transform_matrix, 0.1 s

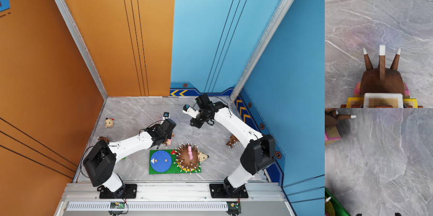R 348 -135 178, 29 26 -92, 78 -62 7, 30. L 322 40 151, 70 -17 -70, -24 -97 -1, 31. Camera -124 56 884, 65 0 -76, 0 -100 -1
right matrix: 0.550 0.785 0.285 0.348 0.744 -0.616 0.260 -0.135 0.379 0.069 -0.923 0.178; gripper: 0.030
left matrix: 0.674 -0.241 0.698 0.322 -0.176 -0.970 -0.166 0.040 0.717 -0.011 -0.697 0.151; gripper: 0.031

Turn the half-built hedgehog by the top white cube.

right matrix: 0.550 0.785 0.286 0.348 0.744 -0.616 0.259 -0.135 0.379 0.071 -0.923 0.178
left matrix: 0.639 0.056 0.767 0.339 0.036 -0.998 0.043 0.042 0.768 0.000 -0.640 0.159; gripper: 0.000
